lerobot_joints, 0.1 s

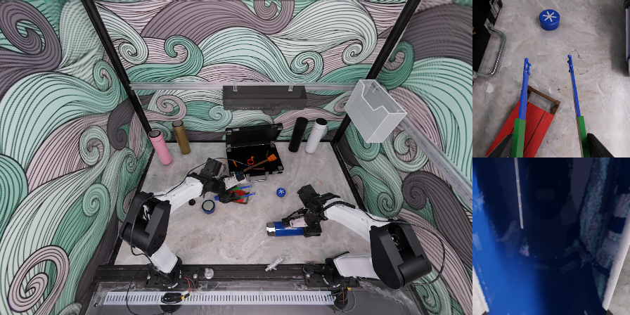R joints 20 78 37 -50 1 -74, 180 -244 33, 1 -1 -100, 100 4 1, 65. L joints -25 94 58 -22 33 41, 310 59 119, 17 -69 -71, -97 -25 1, 59. Camera -131 56 876, 65 0 -76, 0 -100 -1
{"right_j1.pos": 20.2, "right_j2.pos": 78.3, "right_j3.pos": 37.2, "right_j4.pos": -49.6, "right_j5.pos": 0.6, "right_j6.pos": -73.8, "right_grip.pos": 66, "left_j1.pos": -25.2, "left_j2.pos": 93.9, "left_j3.pos": 58.1, "left_j4.pos": -22.4, "left_j5.pos": 33.3, "left_j6.pos": 40.6, "left_grip.pos": 59}

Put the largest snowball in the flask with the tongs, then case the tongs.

{"right_j1.pos": 20.2, "right_j2.pos": 78.4, "right_j3.pos": 37.3, "right_j4.pos": -49.6, "right_j5.pos": -0.6, "right_j6.pos": -73.4, "right_grip.pos": 50, "left_j1.pos": -24.4, "left_j2.pos": 100.5, "left_j3.pos": 68.3, "left_j4.pos": -22.0, "left_j5.pos": 29.2, "left_j6.pos": 36.5, "left_grip.pos": 58}
